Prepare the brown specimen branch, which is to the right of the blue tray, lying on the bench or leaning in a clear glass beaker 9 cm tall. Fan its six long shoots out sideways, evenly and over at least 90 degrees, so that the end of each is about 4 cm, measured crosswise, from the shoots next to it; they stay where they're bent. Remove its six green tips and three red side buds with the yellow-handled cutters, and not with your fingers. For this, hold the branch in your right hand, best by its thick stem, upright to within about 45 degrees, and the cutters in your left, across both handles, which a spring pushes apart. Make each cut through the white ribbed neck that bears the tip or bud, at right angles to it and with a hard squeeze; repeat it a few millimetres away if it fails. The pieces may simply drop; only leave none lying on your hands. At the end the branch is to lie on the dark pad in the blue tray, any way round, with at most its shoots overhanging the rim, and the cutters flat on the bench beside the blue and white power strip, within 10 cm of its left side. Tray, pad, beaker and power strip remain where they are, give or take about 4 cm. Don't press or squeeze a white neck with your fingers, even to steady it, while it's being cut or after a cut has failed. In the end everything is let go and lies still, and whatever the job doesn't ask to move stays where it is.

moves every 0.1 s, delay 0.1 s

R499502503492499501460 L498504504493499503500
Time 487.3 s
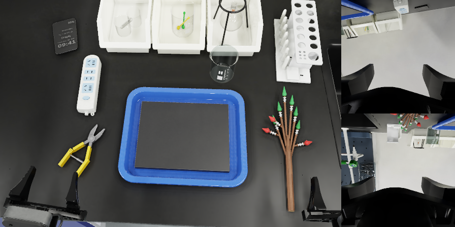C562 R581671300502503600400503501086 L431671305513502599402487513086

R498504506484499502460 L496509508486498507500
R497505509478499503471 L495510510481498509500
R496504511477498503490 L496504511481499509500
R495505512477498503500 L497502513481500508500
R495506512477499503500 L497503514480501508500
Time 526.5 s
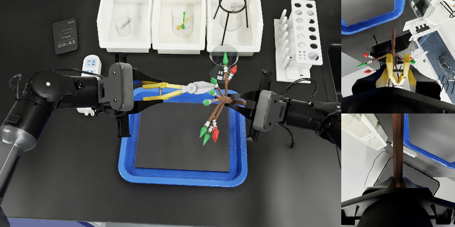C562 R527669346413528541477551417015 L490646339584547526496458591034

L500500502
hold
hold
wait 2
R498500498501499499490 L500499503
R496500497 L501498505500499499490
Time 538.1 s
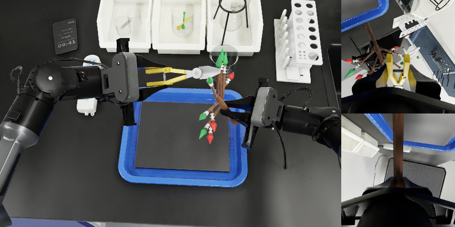C562 R524670342412530537468522408015 L493639343584544533494448585034

R504504502 L497490494501501498490
R505505502501501498490 L496488492
R506505502 L497490491
R505505501 L498492491
R503505500 L500495494
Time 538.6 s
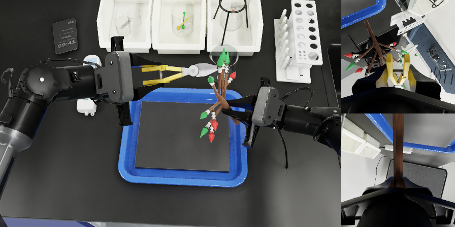C562 R525671343413530539467523408015 L491635342585541534492447585034

R503503501 L501497493
R504502502500501499490 L502500492499503500490
R505501503500502500490 L502502491499504501490
R506500504 L503505490498504501490
R505499503 L502505492498503501490
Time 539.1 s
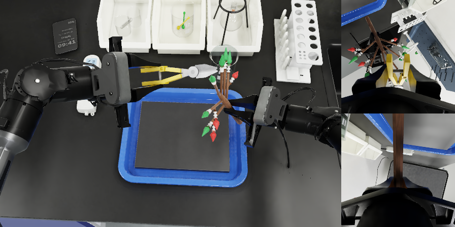C562 R527672344414531540466523409015 L491634340585541533493447585034

R503499502 L502505494498503501490
L502505495499503501490
L502505496499503501490
L502505496499502501490
L502505496498502501490
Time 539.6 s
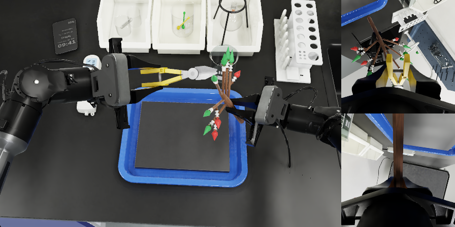C562 R528672344414531540466523409015 L491634339585541532493447585034

L502505496498502501490
L501504497
L501503499
L501503499
L500502500
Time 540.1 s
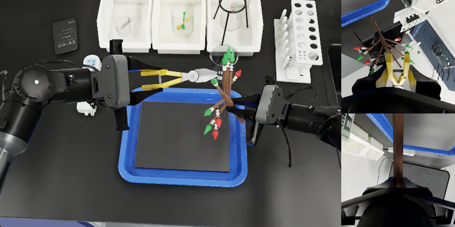C562 R528672344414531541465523409015 L491634339586541531494448585034

L500502500
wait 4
R499499500499500501490 L496502501
L491503502
R499499500 L487504503500500501490
R500498499 L486503503
R505501502501505498490 L490510504497500500490
R509503505502509494490 L493518505492499499490
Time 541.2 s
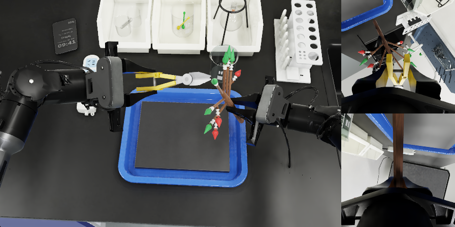C562 R528672344414531540465522409015 L488636338585544529496449586034

R514504507503513491490 L497522505489498498525
R516504508503513491490 L499521504488497497525
R514504506503512492490 L500516503489497497515
R509503503502508494490 L500508503493498497500
R508503502502507495490 L500506502494498497500
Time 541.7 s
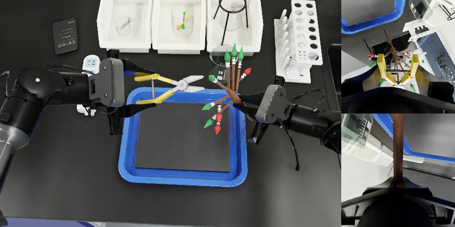C562 R533673347423537553455528415015 L487645339584548525495460592059

R508503502502506495490 L500506501494499498500
R509504502502506494490 L500506501494499498500
R509503502502506494490 L500507501494499497500
R510503502502506494490 L500507500494498498500
R510504502502506494490 L500507500494498498500
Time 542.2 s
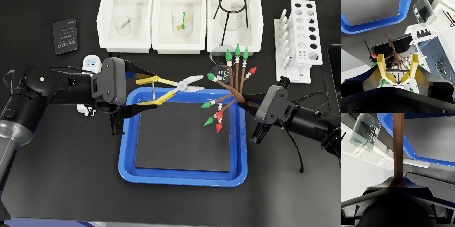C562 R536673348429539558451531419015 L487649340584549523493467594059

R508504501502505495490 L500503500496499498500
R505504501501503496490 L500501500498500498500
R503503500501502497490
R502502500501501497490
R503502500501501497490 L500498500
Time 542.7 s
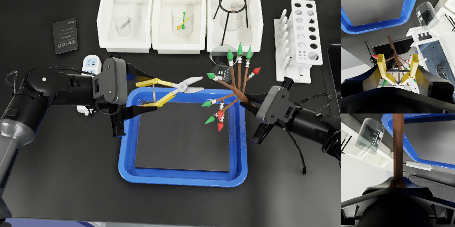C562 R538673348432541561449533421015 L487650340584550523492470595059

R503502500501501497490 L500498500
R502502500501501497490
R501502500
R501502499
hold
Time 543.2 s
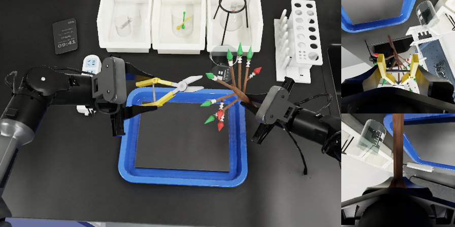C562 R538673348434542562448534422015 L487650340585549522492471595059

hold
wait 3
R500501500 L505496501500499499500
R499502500500499499490 L510493502
R499502500 L509493502
R499502500 L511492501
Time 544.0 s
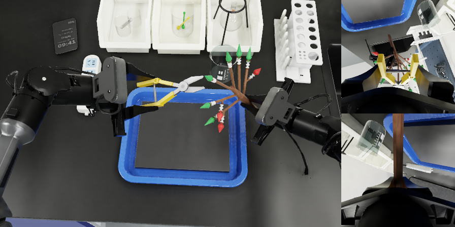C562 R538674348434542562449535421015 L488650340585548521492472596059

R499502500 L511492502
L511492503501498499500
R499502500 L508493504
R499502500500500499490 L507493504
R499502500 L508492503
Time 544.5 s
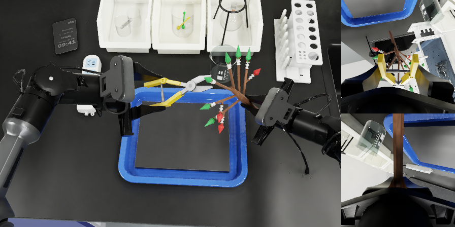C562 R538674348434543562450536421015 L491649339586547521491474596059

L509492503503498500500
L507493504503498500500
L504494504503498500500
L502494504503498500500
L501494504502499500461
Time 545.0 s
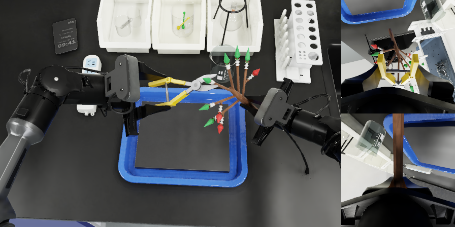C562 R538674348434543562450536421015 L494648339586547521491473596059

L501495504502499500461
L501495504502499500475
L501494502502499500485
L501495502502499500485
L500495501502499500485
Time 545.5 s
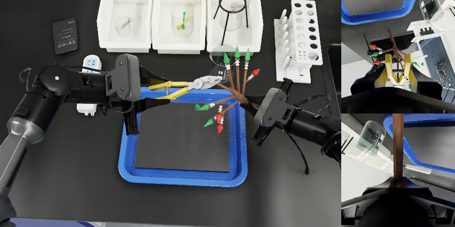C562 R538674348434543562450536421015 L494648340585547522491473596037

L500496501
L500497500
L500497500
L500497500
L500498500
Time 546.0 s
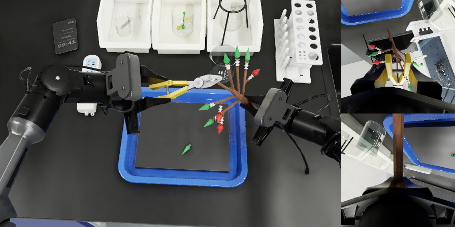C562 R538674348434543562450536421015 L494647340585547522490472595037

L500498500
L500498499
hold
hold
hold
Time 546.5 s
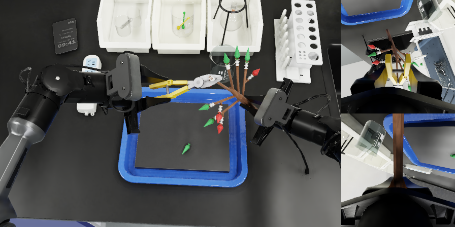C562 R538674348434543562450536421015 L494647340585547523490471595037

hold
L500499500500500500516
L500499500500500500516
L500500500499500500510
L500504500
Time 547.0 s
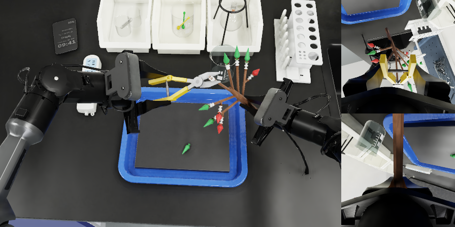C562 R538674348434543562450536421015 L494646340585547524490470595052

L500504500
L500504500
L500504500
R500500500 L495505501499501501505
R500499500 L490506501500501501505
R500498501500500501490 L483508501
R500497501 L477511502500501502500
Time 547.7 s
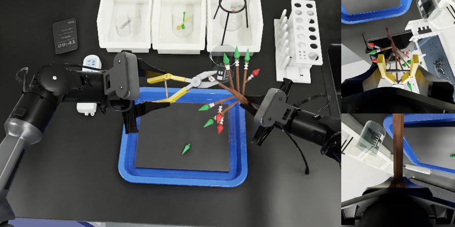C562 R538675348434543562450536421015 L493646340585547524490471595059

R500495501502499501490 L471518496499500502500
R500494501503497501490 L467524489498499502500
R501493501505495501490 L465526485498498502500
R500491501506494501490 L467525478497497503500
R498489502508493501490 L470524472496496503500
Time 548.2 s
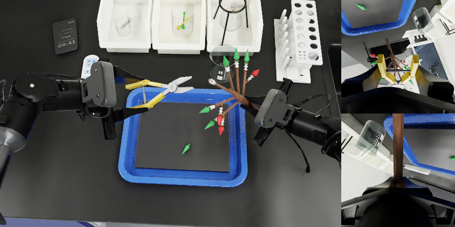C562 R538675348433543561453538421015 L480652339583549527486471595059

R497489502507494501490 L479519475496498503500
R489487501507493504490 L490508471492496506500
R482485501508492506490 L497498466488493510500
R477483500509491508490 L496491463485487511500
R475482500510490508490 L493488466486483511500
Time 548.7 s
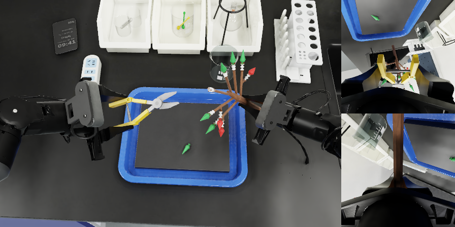C562 R536674348428538558459545420015 L473652329576556532478475594059

R475485498508491508490 L500486482488482509500
R477488497506493507490 L508487498490483507500
R483489497504495506490 L507495507493488505500
R488490497503497506490 L509500513495492504500
R490490497502497505490 L511505517497495504500
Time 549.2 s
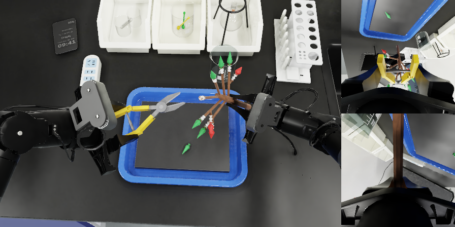C562 R529674349422531555464549421015 L476643320566566537462486592059

R490491496501497505490 L512505518498496504500
R491492495500497505490 L510505518499496504500
R492491496501497505490 L507504519500496503500
R492491496501498505490 L505505518501496503500
R492491496501498505490 L504505518502497504500
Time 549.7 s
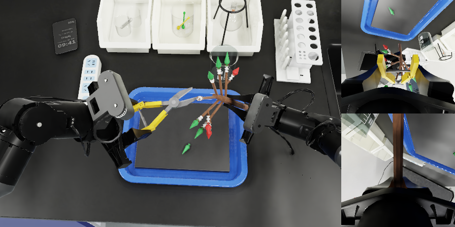C562 R528674349422531554464549420015 L482642322564568535460491591059

R492491495501497505490 L504504518503497504500
R493491495500497504490 L504504518503497504500
R493491495500498504490 L504504518503497504500
R493491495500498505490 L502505517503497504500
R494491495500498504490 L499506515503498504500
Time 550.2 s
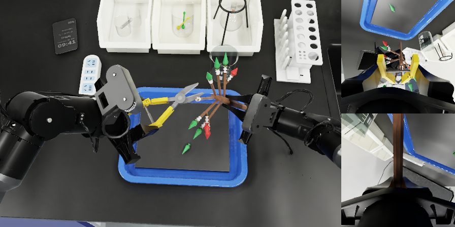C562 R527675348422531554464549420015 L485642323564569535459493591059

R495490496500498504490 L497506515504498504500
R495490496501498504490 L496506514504498504500
R495490497501498505490 L496506514504498504500
R495490496501498504490 L496506514504498504500
R495490496501498504490 L496506513503498503500
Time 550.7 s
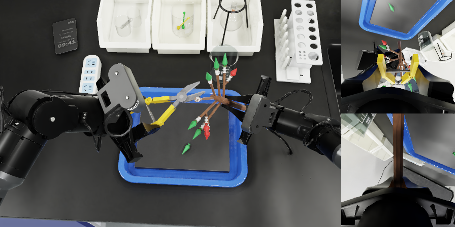C562 R526675348422531554464548420015 L486642324563569536458492590059

R496491496501498504490 L497505509502499502500
R498493498 L499501504
R500496499
R501498500
hold
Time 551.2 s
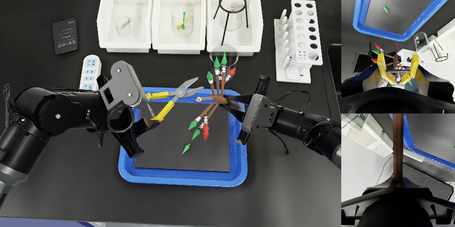C562 R525673348419527553464548420015 L485643327561570538457489590059

hold
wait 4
R500502500 L504498500
R500503501499500499490 L509496500
R500504501 L512496502500500499500
R500504501 L513497504
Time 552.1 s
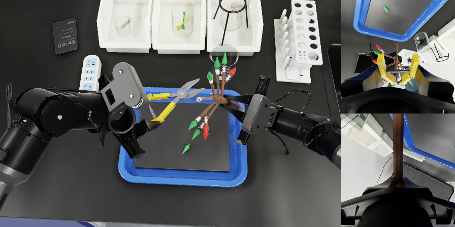C562 R525673347419527553464547420015 L486643326561570537458489590059

R500504500500500498490 L512498506
R500504500 L509498505
R501505501 L508497505500499498500
R501506501 L508497505
R500506501499500497490 L510497506
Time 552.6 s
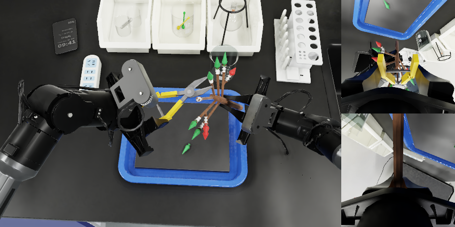C562 R525673347419527553464547420015 L490643328561570537458489590059

R500506501 L509496505
R501506501 L506496503
R501504501 L503496502
R501504501 L502496502500499499461
R501503502 L502496502500499499461
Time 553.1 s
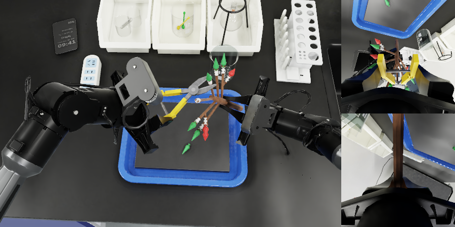C562 R525673347420528552464548420015 L492644328562569537458490590053

R501503502 L502497501501499499475
R500502501 L501497501501500499484
L501497501501500499485
L501497501501500499485
L501497500
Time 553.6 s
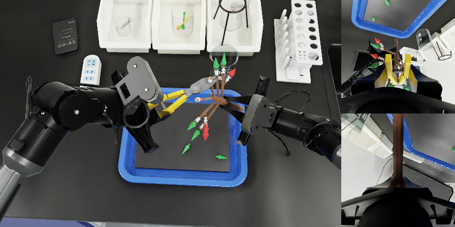C562 R525674347420529552464547419015 L492643329562569537457490590036

L501498500
L501498500
L501498500
R500502500
R500502500
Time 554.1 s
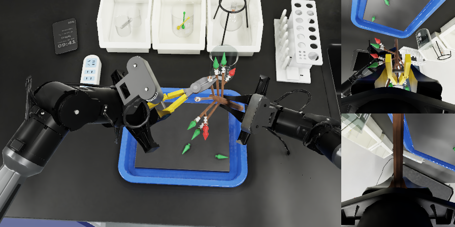C562 R525673348420529553464547420015 L492643329562569537457490590036

R500502500
R500502499
hold
R500502499
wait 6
L500499500500500500517
L500499500500500500517
L500500500500500500510
R501497501 L499502499
